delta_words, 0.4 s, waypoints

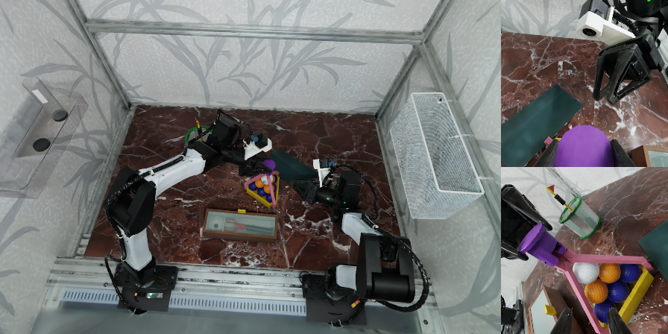R 153 833 434, -81 26 53, 54 69 48, 27. L 58 777 473, 90 43 -3, 0 -8 -100, 42. Camera 972, 0 86 51, 100 0 0

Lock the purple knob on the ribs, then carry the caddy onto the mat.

R away 1 tipaway 0 open 1 L right 4 up 40 away 2 tipaway 5 tipright 5 close 42
